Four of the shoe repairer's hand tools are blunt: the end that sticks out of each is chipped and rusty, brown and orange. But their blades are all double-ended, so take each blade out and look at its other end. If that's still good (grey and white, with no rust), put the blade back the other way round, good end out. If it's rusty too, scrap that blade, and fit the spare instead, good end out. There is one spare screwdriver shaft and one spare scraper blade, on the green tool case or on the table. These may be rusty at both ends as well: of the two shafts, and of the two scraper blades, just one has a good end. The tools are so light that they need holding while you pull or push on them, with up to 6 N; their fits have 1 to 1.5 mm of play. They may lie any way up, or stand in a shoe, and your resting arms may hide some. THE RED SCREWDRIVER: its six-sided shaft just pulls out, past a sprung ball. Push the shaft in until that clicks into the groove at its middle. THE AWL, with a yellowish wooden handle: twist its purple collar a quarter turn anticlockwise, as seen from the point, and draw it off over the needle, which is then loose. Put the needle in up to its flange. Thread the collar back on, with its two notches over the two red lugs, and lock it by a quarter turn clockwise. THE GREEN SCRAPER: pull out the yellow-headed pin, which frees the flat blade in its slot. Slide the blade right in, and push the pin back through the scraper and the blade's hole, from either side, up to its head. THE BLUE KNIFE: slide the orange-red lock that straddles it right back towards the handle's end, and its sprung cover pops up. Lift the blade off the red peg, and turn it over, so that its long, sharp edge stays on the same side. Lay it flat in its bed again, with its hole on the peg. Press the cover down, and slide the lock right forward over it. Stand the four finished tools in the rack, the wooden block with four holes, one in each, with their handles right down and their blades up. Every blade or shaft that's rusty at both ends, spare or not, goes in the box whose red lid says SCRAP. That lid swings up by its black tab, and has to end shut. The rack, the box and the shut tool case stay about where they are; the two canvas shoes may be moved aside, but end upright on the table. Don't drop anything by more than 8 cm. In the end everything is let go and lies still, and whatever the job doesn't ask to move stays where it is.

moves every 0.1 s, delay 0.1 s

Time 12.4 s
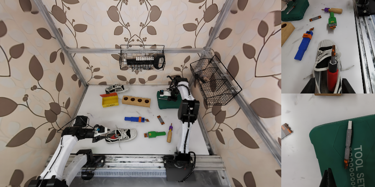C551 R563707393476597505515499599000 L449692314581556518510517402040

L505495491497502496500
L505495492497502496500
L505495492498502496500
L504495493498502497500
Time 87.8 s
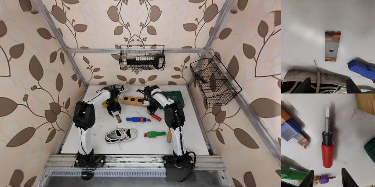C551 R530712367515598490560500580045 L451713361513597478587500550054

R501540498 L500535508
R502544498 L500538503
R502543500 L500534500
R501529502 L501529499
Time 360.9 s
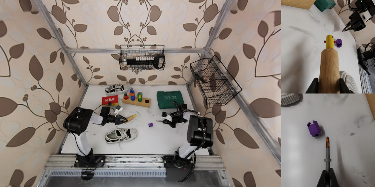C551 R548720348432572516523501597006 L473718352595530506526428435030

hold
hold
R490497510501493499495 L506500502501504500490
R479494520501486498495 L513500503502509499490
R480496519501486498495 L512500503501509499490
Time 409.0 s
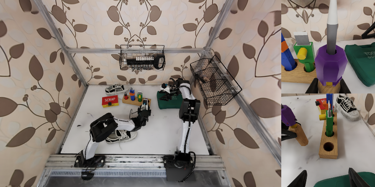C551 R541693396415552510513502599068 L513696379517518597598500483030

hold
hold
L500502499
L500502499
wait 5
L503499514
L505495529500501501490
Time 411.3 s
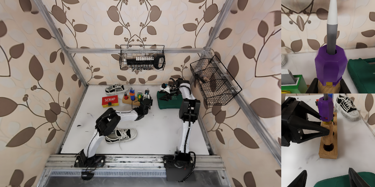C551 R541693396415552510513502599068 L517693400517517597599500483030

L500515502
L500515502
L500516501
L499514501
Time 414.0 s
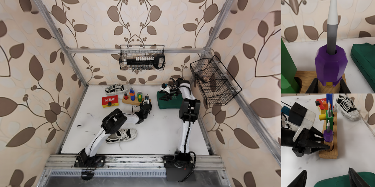C551 R541693396415552510513502599068 L517712401518519597598501482030

L501500500501500499515
L501500500500500500515
L501501500500500500514
L500504500
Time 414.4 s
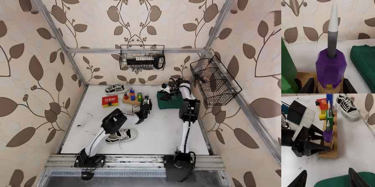C551 R541693396415552510513502599068 L517711401518517597598500482044

L500504500
L500504500
L498502487
L496500474
L492494465
L494476461
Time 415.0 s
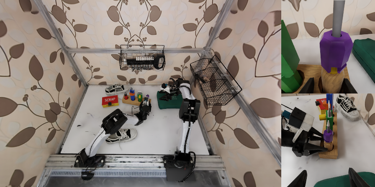C551 R541693396415552510513502599068 L515715399518520596598501482044

L495464461
L494456465503498497500
L493450469504497495500
L492448471504497495500
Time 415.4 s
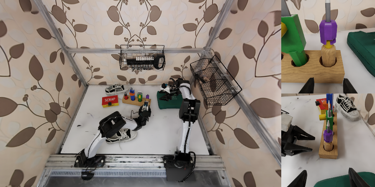C551 R541693396415552510513502599068 L514713385519522596598503480044

L493460481503497496500
L494472490502497498500
L494483497501497499500
L494488498
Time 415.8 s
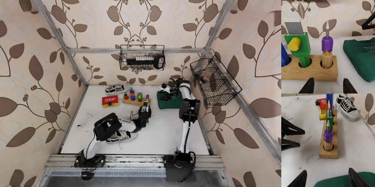C551 R541693396415552510513502599068 L514704379519518596598500480044

L494488498
L495488498
L496487498
L498488499
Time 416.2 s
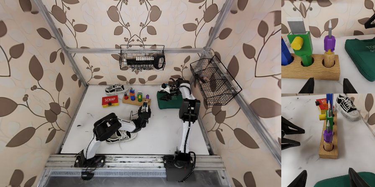C551 R541693396415552510513502599068 L513704379518519597598501482044

L499492499
hold
L501503499
L501503499
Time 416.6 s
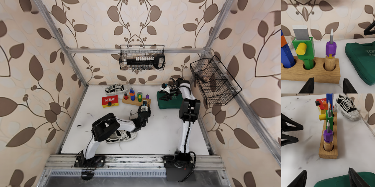C551 R541693396415552510513502599068 L512700379517518597599500483044

L501502499
L501502499
hold
hold
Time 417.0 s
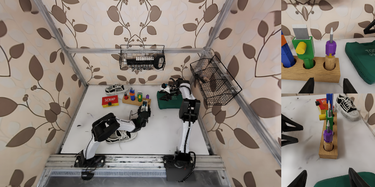C551 R541693396415552510513502599068 L512700379517518597599500483044

hold
hold
hold
hold
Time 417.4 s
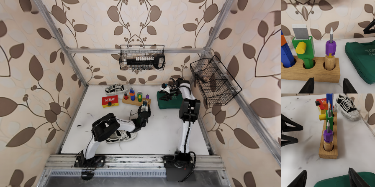C551 R541693396415552510513502599068 L512700379517518597598500483044

hold
hold
hold
hold
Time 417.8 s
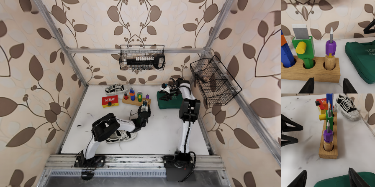C551 R541693396415552510513502599068 L512700379517518597598500483044

done
